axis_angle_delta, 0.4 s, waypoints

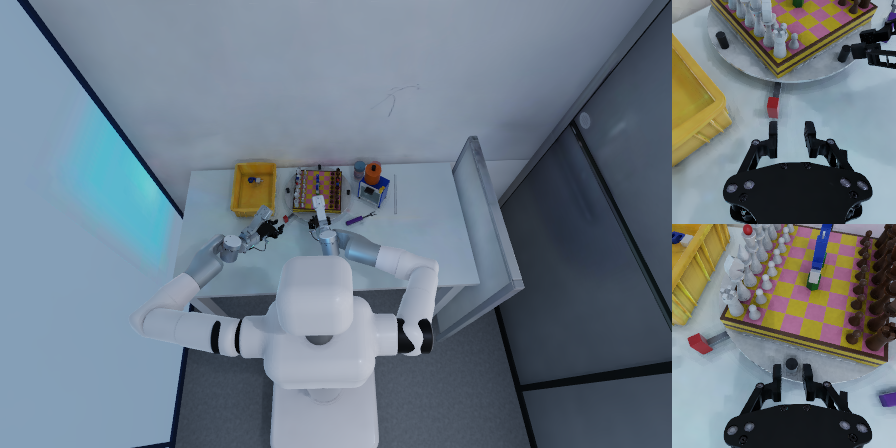R 530 31 80, 76 20 -62, 26 -96 0, 21. L 496 187 85, 67 -52 -53, -61 -79 0, 27. Camera -175 -29 1339, 47 -1 -88, 0 -100 1

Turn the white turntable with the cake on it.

right position: 0.3 0.2 -0.5; rotation: 0.60 -0.54 0.59 1.0; gripper: 2.1
left position: -0.1 0.0 0.1; rotation: -0.39 -0.37 0.84 0.2; gripper: 2.8
